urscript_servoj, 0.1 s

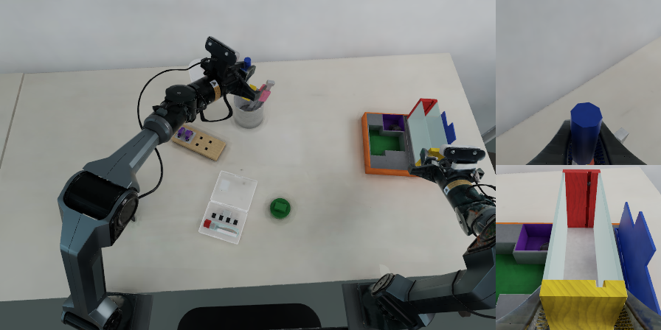R joints -47 99 -31 -58 -40 27, 333 -485 108, 86 -11 -50, -12 -99 0, 44. L joints -19 125 -96 89 -16 -85, 535 -26 218, 68 -64 -37, -68 -73 1, 16. Camera 10 -5 860, 39 -1 -92, -5 -100 -1
servoj([-0.8223, 1.7193, -0.5456, -1.0131, -0.7031, 0.4752]) # right
rq_move(142) # right
servoj([-0.3397, 2.1902, -1.6702, 1.5567, -0.2871, -1.4904]) # left
rq_move(213) # left

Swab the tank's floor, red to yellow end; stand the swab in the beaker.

servoj([-0.8221, 1.7486, -0.5377, -0.9896, -0.7123, 0.4373]) # right
rq_move(255) # right
rq_move(254) # left
